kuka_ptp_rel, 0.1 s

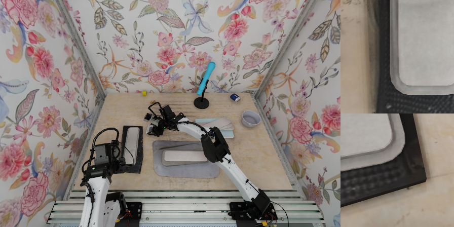R joints 41 158 135 -23 -30 -26, 447 198 16, 13 77 -63, 98 -18 -1, 64. L joints 12 41 30 -49 5 9, 191 327 93, 49 2 -87, 3 -100 0, 39. Camera -124 67 863, 64 1 -77, 0 -100 -1

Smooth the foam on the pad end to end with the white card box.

R: PTP_REL {A1 0.22, A2 -0.07, A3 3.28, A4 -4.20, A5 0.79, A6 0.01}
R: GRIP(53.5)
L: PTP_REL {A1 -6.94, A2 -1.00, A3 -1.45, A4 0.85, A5 -4.05, A6 -6.53}
L: GRIP(38.3)
